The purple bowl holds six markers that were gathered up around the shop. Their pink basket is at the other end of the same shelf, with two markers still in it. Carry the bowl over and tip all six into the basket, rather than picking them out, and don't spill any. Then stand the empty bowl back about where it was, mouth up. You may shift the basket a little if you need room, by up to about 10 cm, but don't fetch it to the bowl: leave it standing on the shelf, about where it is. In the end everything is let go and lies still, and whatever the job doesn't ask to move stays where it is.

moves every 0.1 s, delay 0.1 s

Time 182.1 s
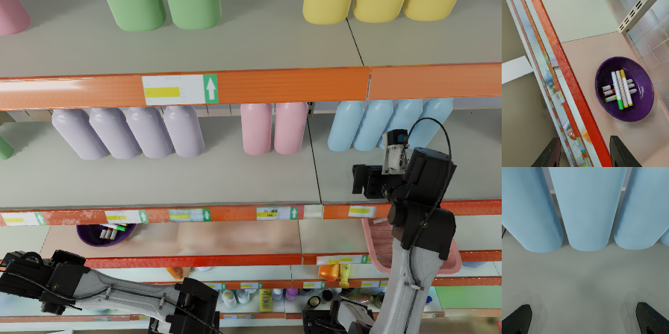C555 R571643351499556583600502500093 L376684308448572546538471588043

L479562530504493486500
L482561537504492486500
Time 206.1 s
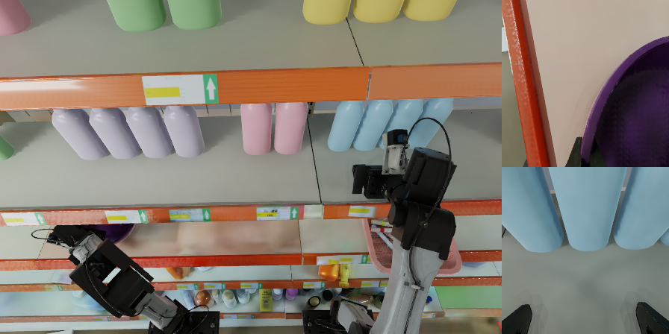C555 R571643351499556583600502500093 L362733338454583532518474595006

L506510505498502497494
L507509504498502497494
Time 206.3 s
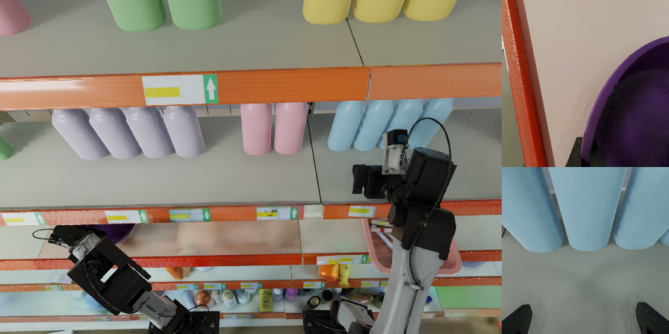C555 R571643351499556583600502500093 L361734339456584531518474595006

L507508503498502498531
L508507502498502498531
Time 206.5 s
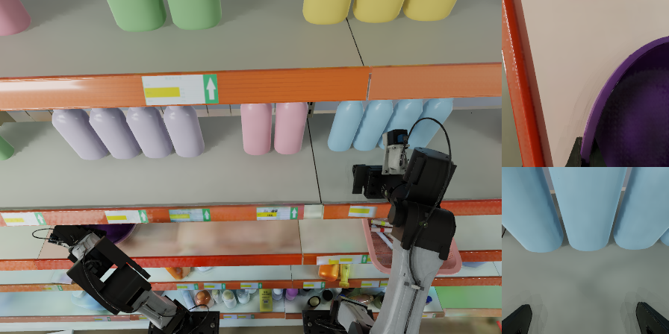C555 R571643351499556583600502500093 L361734339456584532518474595011

L508504502498502499520
L508501502
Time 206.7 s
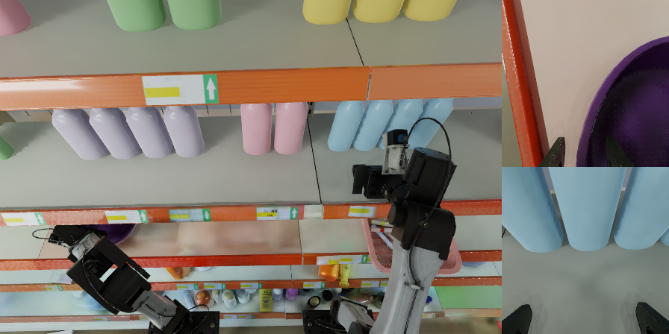C555 R571643351499556583600502500093 L361735339456584532518474595036

L507487503502502503500
L506473503505502506500
L507457498510500510500
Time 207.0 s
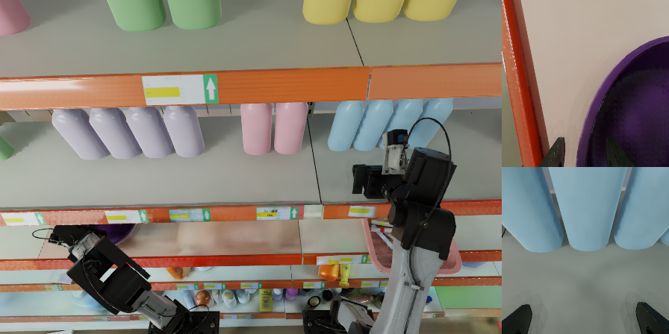C555 R571643351499556583600502500093 L361732339454583533519473594036

L508450492512499511500
L510462474510495509500
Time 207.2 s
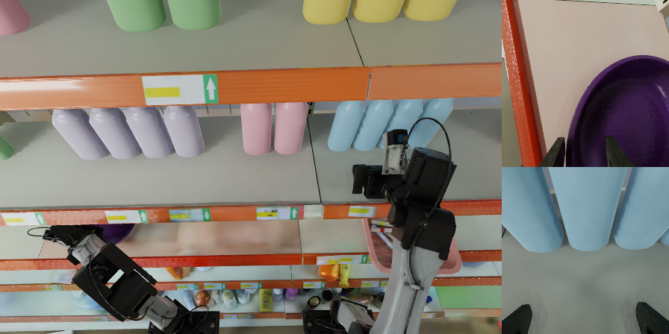C555 R571643351499556583600502500093 L361721340447575540522467592036

L508476459508491506500
L509493456504490502500
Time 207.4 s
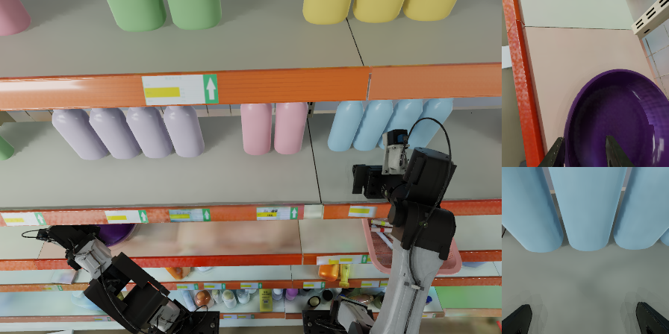C555 R571643351499556583600502500093 L361714334441570541521464591036

L510502464502492499500
L511509479501496498500
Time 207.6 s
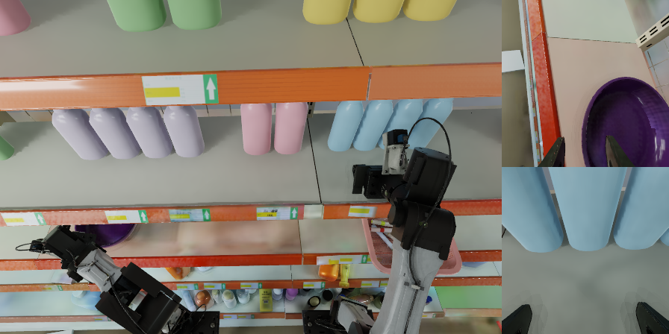C555 R571643351499556583600502500093 L361712329438568540518462591036

L511512488500498497500
L510512494499499496500
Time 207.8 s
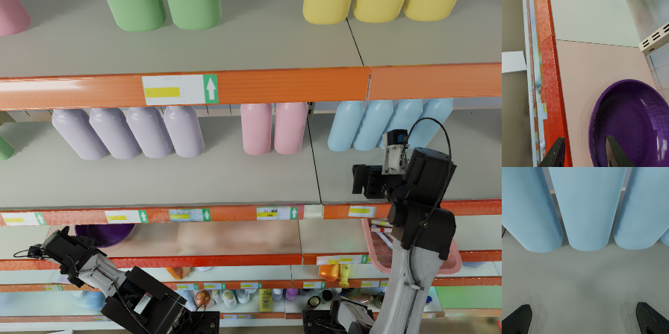C555 R571643351499556583600502500093 L362713327437567539516462591036

L509510495499499497500
L508509495500499497500
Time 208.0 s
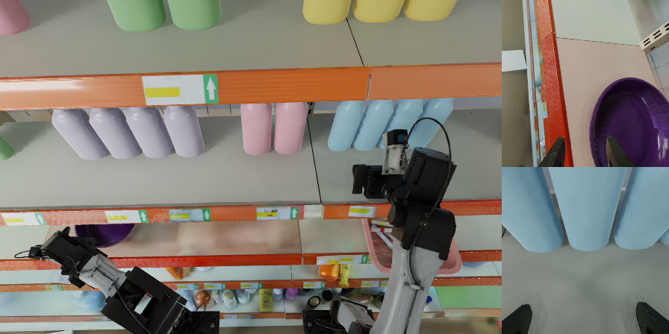C555 R571643351499556583600502500093 L362713327438567540516462591036

L508509495499499497500
L508509495499499497500
L508509495499498497500
L508509495499498497500
L508509495499499497500
L508509495
L508509495
L508509495499499497500
L508509495
L507508496
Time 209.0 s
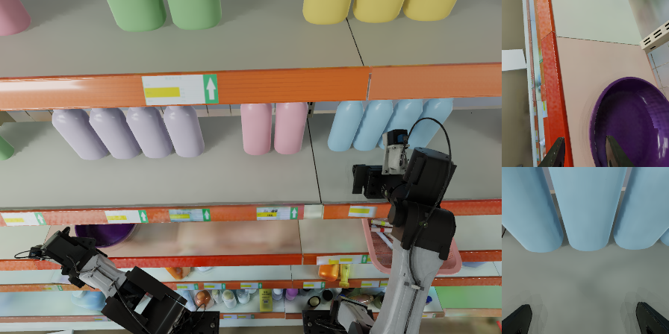C555 R571643351499556583600502500093 L362713326438568539516462591036

L505506497
L503504498
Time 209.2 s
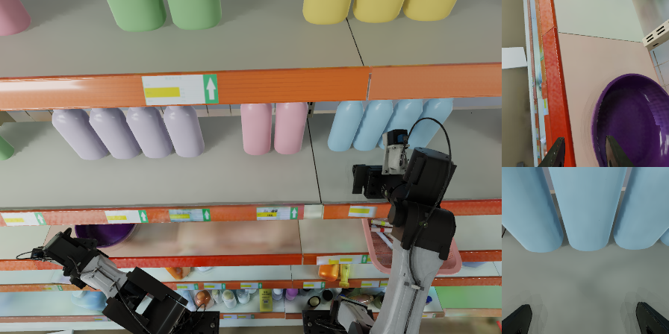C555 R571643351499556583600502500093 L363714326439569539515462591036

L503503498
L503503498
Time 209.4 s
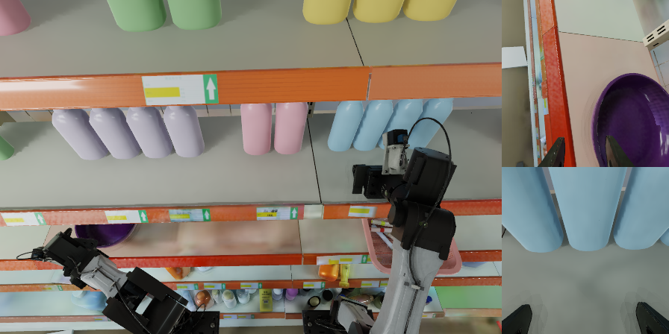C555 R571643351499556583600502500093 L363714326439569539515462591036

L502502498
L502503499
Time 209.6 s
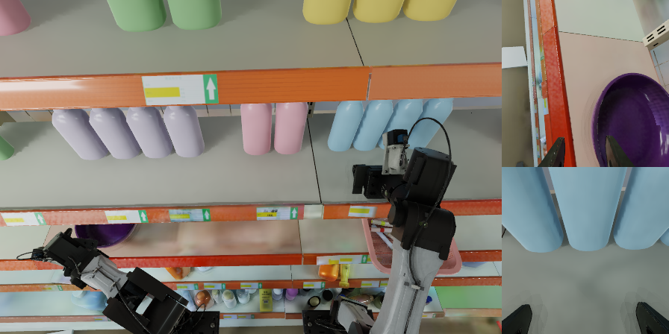C555 R571643351499556583600502500093 L363714326439569539515462591036

L502503499
L502503499
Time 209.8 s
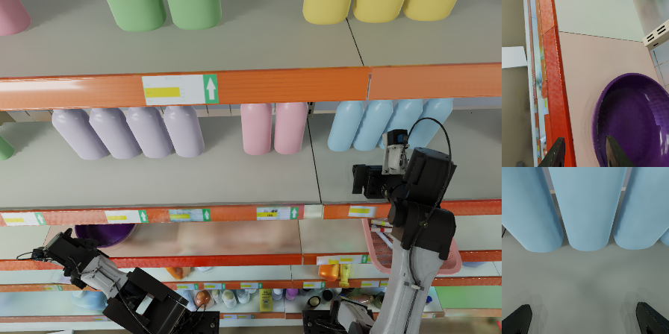C555 R571643351499556583600502500093 L363714326439569539515462591036

done
